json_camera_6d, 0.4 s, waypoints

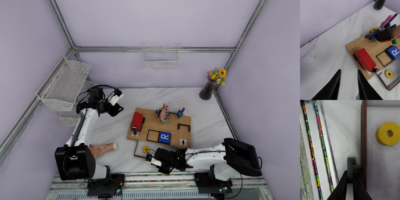R 46 395 798, -45 50 74, 19 -76 62, 10. L -189 45 820, 47 4 88, 75 51 -42, 38. Camera 883, 1 -63 -77
{"right": {"position": [0.046, 0.395, 0.798], "rotation": [-0.874, -0.422, -0.243, 0.193, -0.758, 0.623], "gripper": 0.010}, "left": {"position": [-0.189, 0.045, 0.820], "rotation": [0.471, -0.856, -0.212, 0.747, 0.515, -0.421], "gripper": 0.038}}

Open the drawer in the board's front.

{"right": {"position": [0.045, 0.399, 0.794], "rotation": [-0.867, -0.430, -0.252, 0.198, -0.762, 0.617], "gripper": 0.000}, "left": {"position": [-0.189, 0.045, 0.820], "rotation": [0.470, -0.857, -0.210, 0.747, 0.513, -0.423], "gripper": 0.037}}
